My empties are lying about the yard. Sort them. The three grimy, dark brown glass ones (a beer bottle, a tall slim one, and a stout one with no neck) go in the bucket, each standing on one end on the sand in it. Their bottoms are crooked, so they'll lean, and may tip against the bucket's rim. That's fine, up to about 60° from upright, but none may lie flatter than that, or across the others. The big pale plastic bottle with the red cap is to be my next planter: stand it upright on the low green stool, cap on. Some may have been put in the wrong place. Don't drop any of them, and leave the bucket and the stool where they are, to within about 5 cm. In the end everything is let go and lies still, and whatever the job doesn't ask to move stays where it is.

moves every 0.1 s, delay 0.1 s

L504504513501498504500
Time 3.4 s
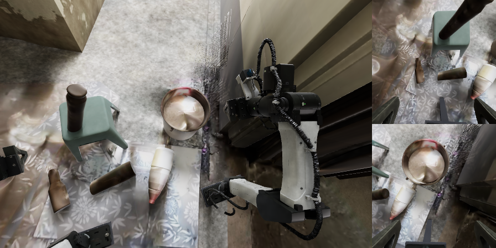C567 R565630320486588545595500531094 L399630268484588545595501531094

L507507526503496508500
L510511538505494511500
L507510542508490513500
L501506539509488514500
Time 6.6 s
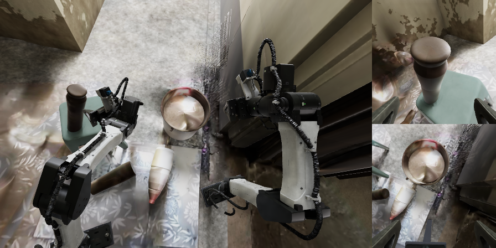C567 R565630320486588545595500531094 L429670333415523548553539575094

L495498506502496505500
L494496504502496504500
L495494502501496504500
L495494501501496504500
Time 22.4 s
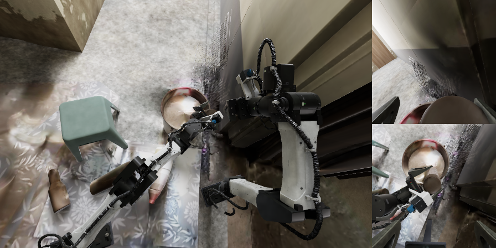C567 R565630320486588545595500531094 L561675341568502574565545439093

L494561497487500511500
L494560498487500510500
L494559498487500510500
L494558497488500510500
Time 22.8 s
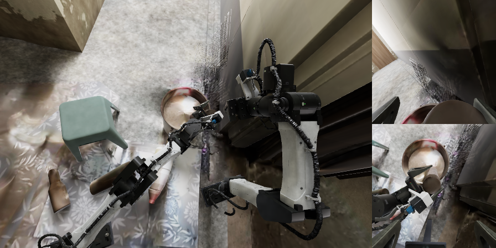C567 R565630320486588545595500531094 L561676341568503574565545439093

L494554498488500510500
L495543499490500508500
L498524499493500505500
L498520499494500505500
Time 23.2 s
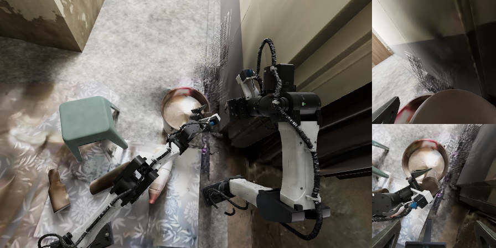C567 R565630320486588545595500531094 L559684340568509573563545436093

L498520499494500505500
L499520499494500504500
L499518499495500504500
L499518499495500504500
L499517499495500504500
L499517499495500504500
L499518499495500504500
L499518499495500504500
L499518499495500504500
L499517499495500504500
L498518499495499504500
L499518499495500504500
L491510491496500503500
L484502482497500502500
L475499473497500502500
L471490470
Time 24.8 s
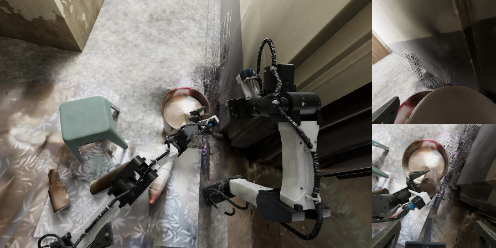C567 R565630320486588545595500531094 L556688335568515572560544433093

L477481477
L477466479505499496500
L481435481510500491500
L492414489515500487500
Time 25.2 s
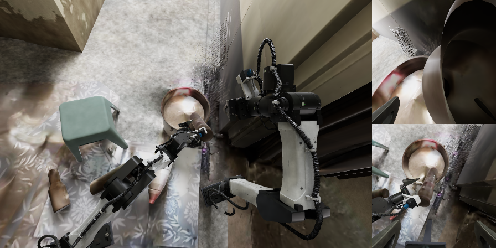C567 R565630320486588545595500531094 L543707324564537568555541427093

L504406502518500484500
L512411509519500483500
L512422507517501485500
L512426506516501485500
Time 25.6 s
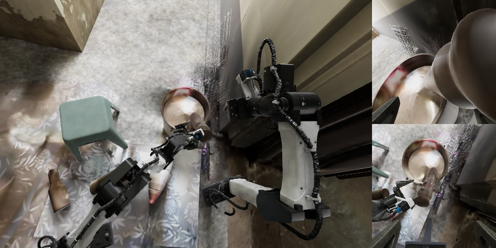C567 R565630320486588545595500531094 L541702323564534569556541428093

L512426506516501485500
L511429506515500486500
L501437497513500488500
L487457489508500493500
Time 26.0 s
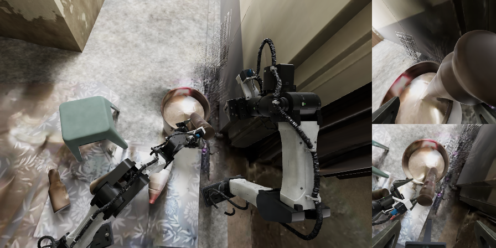C567 R565630320486588545595500531094 L542690324566524571559543431093

L472482482501500499500
L467504479496500503500
L473510486496500503500
L473513488495501504500
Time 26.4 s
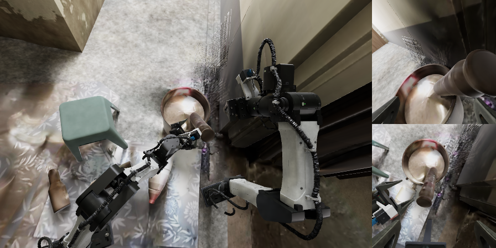C567 R565630320486588545595500531094 L532686318564526572560542432093

L474515486494502505500
L469519481492503506500
L477516485493503505500
L476521484492503507500
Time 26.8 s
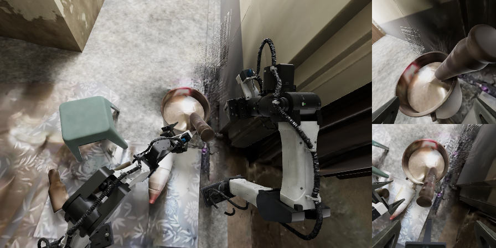C567 R565630320486588545595500531094 L522689315562533571559540430093

L474526482491504508500
L468531478489504510500
L475526483491504509500
L475526483491504509500
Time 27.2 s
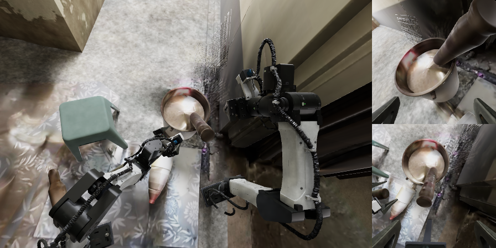C567 R565630320486588545595500531094 L513695311558543569558538427093

L475527480491504509500
L468533476489504510500
L475528480490504509500
L475528480490505509500
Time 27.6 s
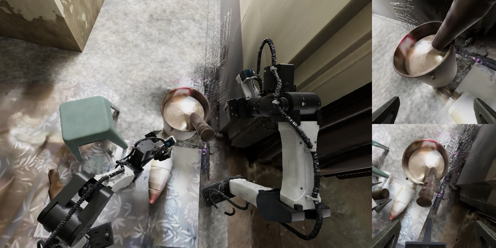C567 R565630320486588545595500531094 L503701307554553565556535425093

L473528479489505509500
L467532475488505509500
L474528478489504508500
L475529476489505508500
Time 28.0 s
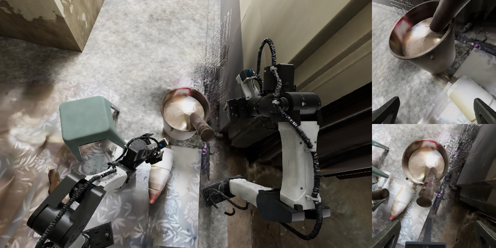C567 R565630320486588545595500531094 L493707304550562561554532423093

L475528475489505508500
L468531472487505509500
L474527476489505508500
L474528475488505508500
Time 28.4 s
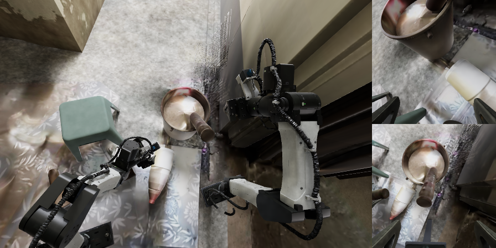C567 R565630320486588545595500531094 L484713299545570556553530420093

L474529472487506508500
L468532469486505508500
L474528472488505507500
L475527470487505507500
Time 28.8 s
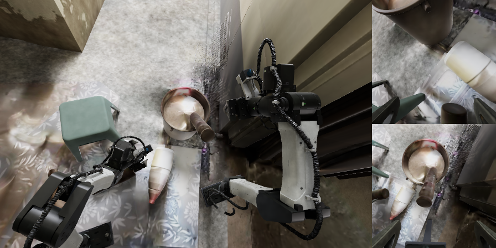C567 R565630320486588545595500531094 L474719295539578550552526419093

L475528469486505507500
L468531466485505508500
L474528468486505506500
L475529466485505506500
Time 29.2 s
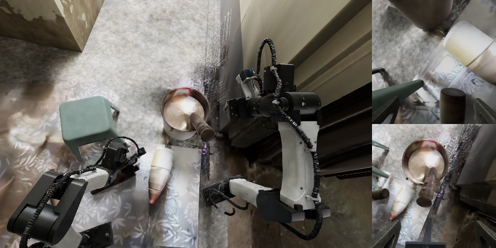C567 R565630320486588545595500531094 L465723291533584544551524417093

L475531464484505506500
L469536460482505507500
L475534461483505506500
L475538458482505506500
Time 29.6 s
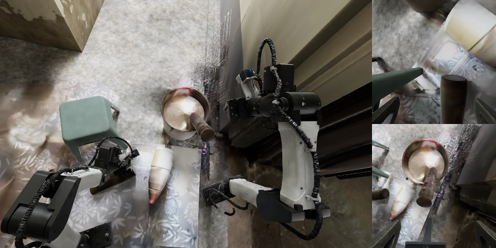C567 R565630320486588545595500531094 L456727288527588539551521417093

L474540455481505506500
L468542453479504507500
L474537456481504506500
L475537457481505506500
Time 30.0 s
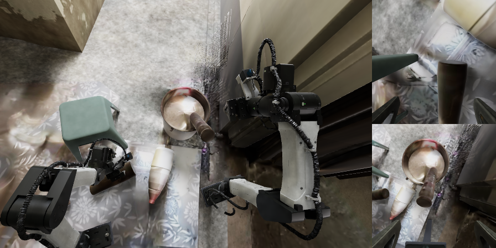C567 R565630320486588545595500531094 L447734282522593531551516415093

L475539457481505507500
L471542456480504507500
L476536461482504506500
L483533469485504505500
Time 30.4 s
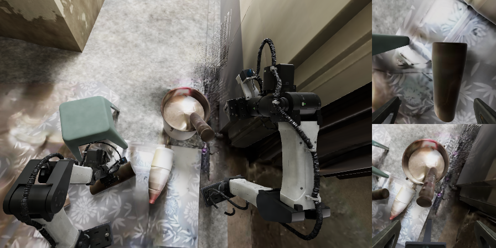C567 R565630320486588545595500531094 L438743276516596521551510414093

L488531475487505503500
L491531476487504503500
L492529476488504502500
L494525478489504502500
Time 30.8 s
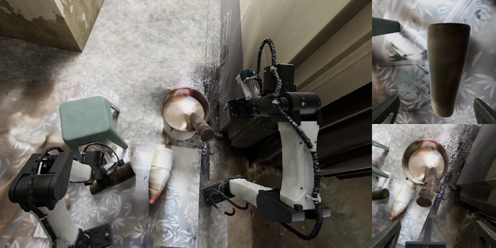C567 R565630320486588545595500531094 L434749273513598515550507414093

L495522479490504501500
L496521480491503501500
L497520480491503500500
L497520479491503500500
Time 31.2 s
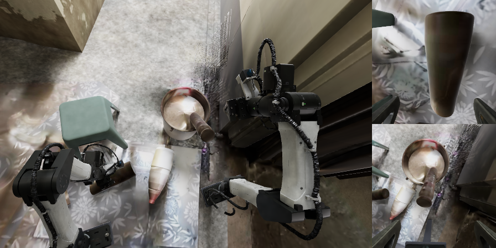C567 R565630320486588545595500531094 L432752272511599512550505413093

L497520480491503500500
L498518480492503500500
L500516481492503500500
L502513481492503499500
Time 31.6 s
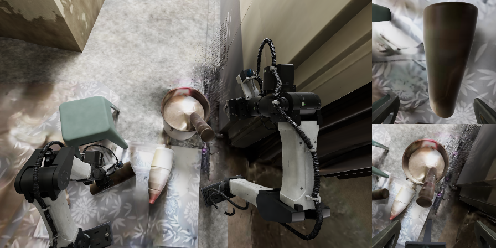C567 R565630320486588545595500531094 L431754272510599511550505413093

L502513481492503499500
L502513481492503499500
L502513480492503499500
L502510482493503499500
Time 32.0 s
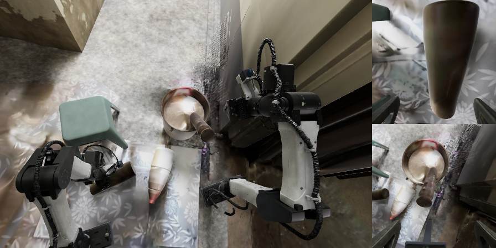C567 R565630320486588545595500531094 L431755271510599509549503413093

L502506487495502499500
L502502491496501499500
L502501493497500499500
L501501494
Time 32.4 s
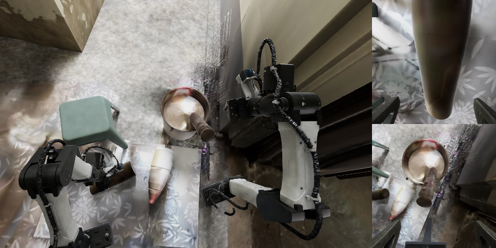C567 R565630320486588545595500531094 L431757269511599506547501412093

L501500496
L501500497
L501500498
hold
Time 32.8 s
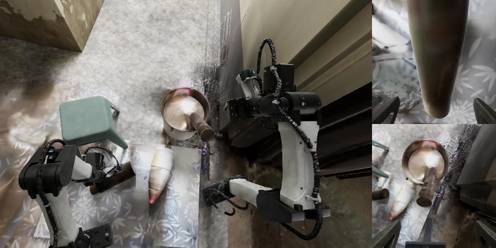C567 R565630320486588545595500531094 L431757268511599505547499412093

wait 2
L503513498
L504526497500500501500
L506537500
L507539509504499501500
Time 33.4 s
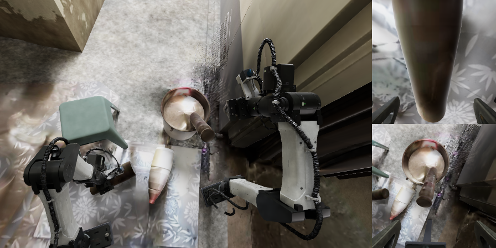C567 R565630320486588545595500531094 L432764263511599499547494412093

L506535519507499501500
L505531522508499501500
L506529511505499500500
L509528498
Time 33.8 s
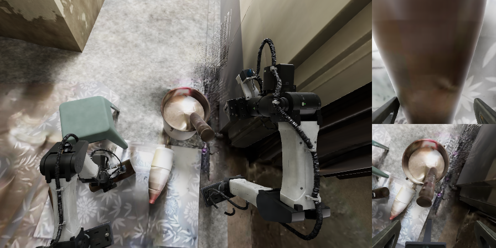C567 R565630320486588545595500531094 L432775270509599507548502412093

L509518493498499499460
L508509492498499498460
L506501494498499499460
L507501494498499499460
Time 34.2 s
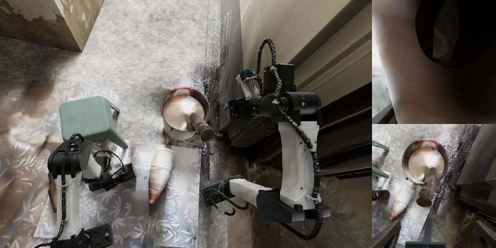C567 R565630320486588545595500531094 L432778269509599507547502412082

L506501494498499499460
L506492494
L506483494
L506468496
L506453498
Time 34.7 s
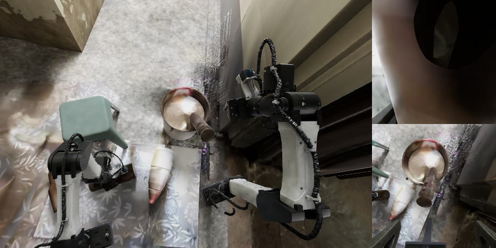C567 R565630320486588545595500531094 L433777267510599504547499412082

L504457506
L502470515504498500490
L501484514504498501490
L501490509503499501490
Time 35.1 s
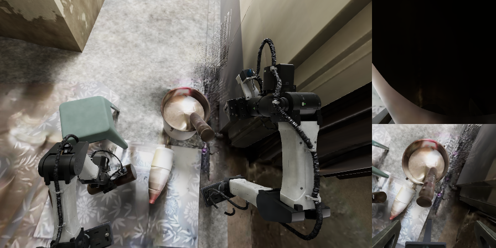C567 R565630320486588545595500531094 L434769265511599503547497412082

L501490510503499501490
L501490510503499501490
L501490511503499501490
L500492510503499501490
L499496505
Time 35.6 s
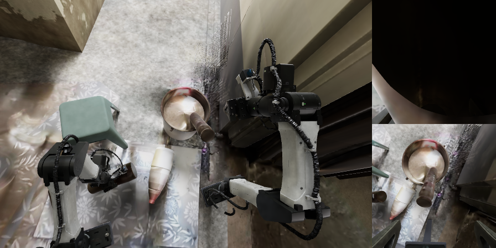C567 R565630320486588545595500531094 L434767268511599505548499412081

hold
L499501497
L499501498
hold
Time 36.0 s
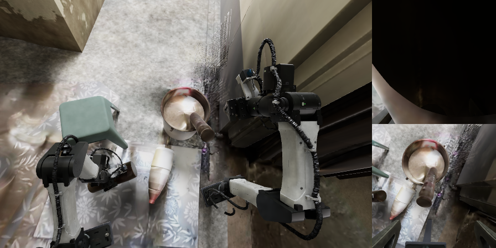C567 R565630320486588545595500531094 L434766268511599505548499412081

L499501501
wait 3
L503486505501499499490
L507470510502497497490
L516455522504495494490
L523448533506493492490
L532450541507491488490
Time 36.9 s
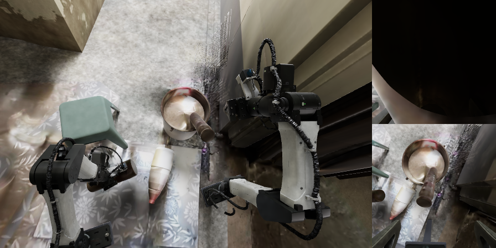C567 R565630320486588545595500531094 L437755273512599509551502414081

L537452543507489485490
L540454546507488483490
L541453550508487482490
L542451556510487481490
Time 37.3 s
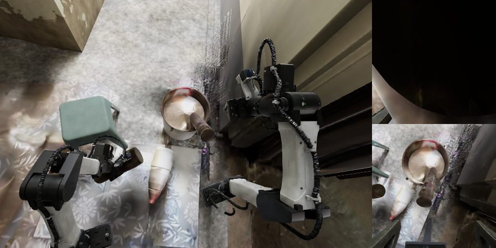C567 R565630320486588545595500531094 L447743284520596518559502419081

L543449560511487480490
L544447563512487480490
L534458550511491484490
L535454553512492483490
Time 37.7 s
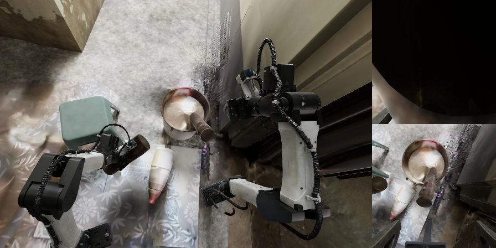C567 R565630320486588545595500531094 L457733296529592526569499427081

L537450557513491482490
L532454551512493484490
L537446560516493483490
L530454549514496485490
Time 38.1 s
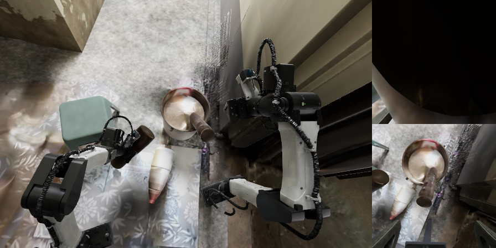C567 R565630320486588545595500531094 L463727304533589531575496434081

L534446557516494483490
L529451549515497485490
L536443558518495483490
L531449550517497485490
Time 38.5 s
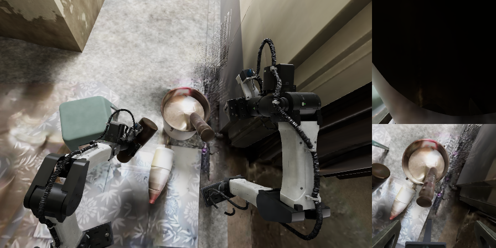C567 R565630320486588545595500531094 L468722311536586537579493439081

L537441559519495483490
L531447553518497485490
L525452548517499487490
L530447554519497485490
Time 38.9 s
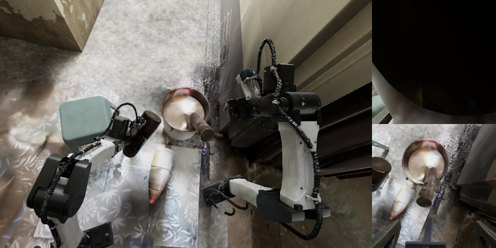C567 R565630320486588545595500531094 L473715318539582542582491443081

L526452549518498487490
L536441561521496484490
L531448555520498486490
L536443563522495483490
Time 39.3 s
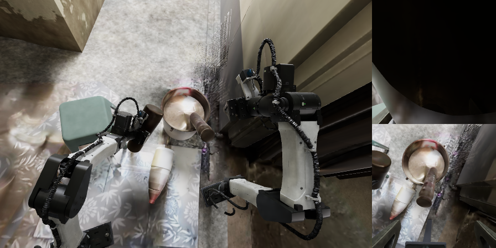C567 R565630320486588545595500531094 L479709325541577548584488447081

L529452553520496486490
L535446562522494483490
L529449555521496486490
L524451550521498487490
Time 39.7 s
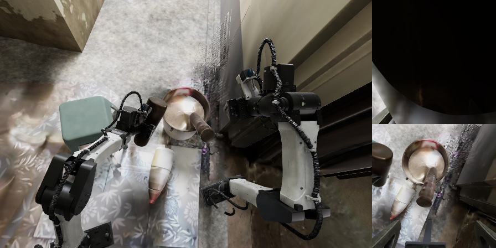C567 R565630320486588545595500531094 L484706332543574553586484452081

L529441558524496485490
L526445553523496486490
L524446550523498487490
L528442551524497485490
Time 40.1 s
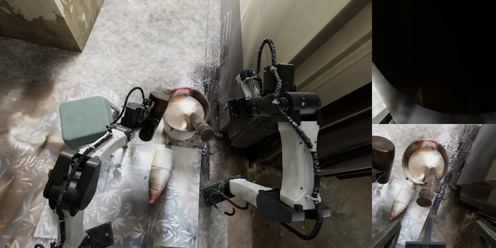C567 R565630320486588545595500531094 L488703337543570557588482456081

L524446547523498487490
L522446546523499488490
L526440550525498486490
L524442548524498487490
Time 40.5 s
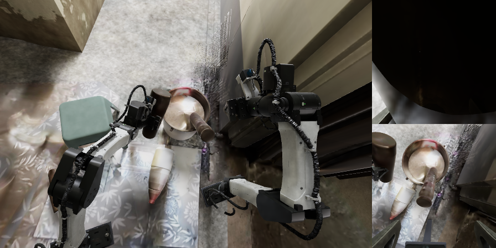C567 R565630320486588545595500531094 L490702340543568559589480458081

L522443546524499487490
L527438550526497485490
L524440547525498486490
L523441545525499487490
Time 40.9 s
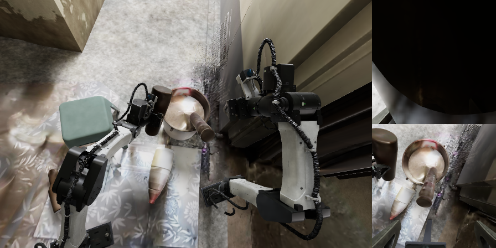C567 R565630320486588545595500531094 L493701345542565563590479462081

L519441538524500488490
L517442537524501489490
L525439549527498486490
L525439549527498486490
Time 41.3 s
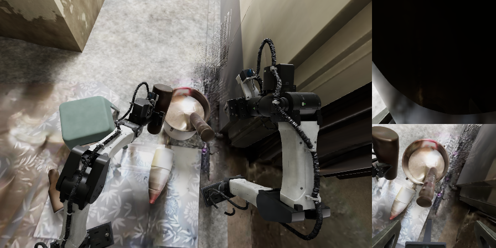C567 R565630320486588545595500531094 L494700346542564564590478463081

L523440544526498487490
L526440544526497485490
L522444540525497486490
L526442548527495484490
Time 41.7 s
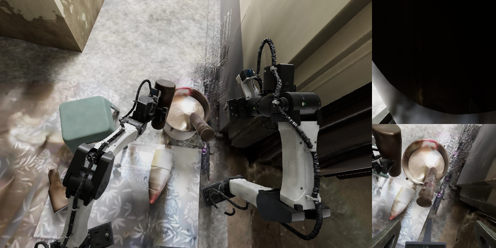C567 R565630320486588545595500531094 L499699353543558569590476464081

L521442540525496486490
L529445549529494483490
L528444542528497484490
L529442535527499484490
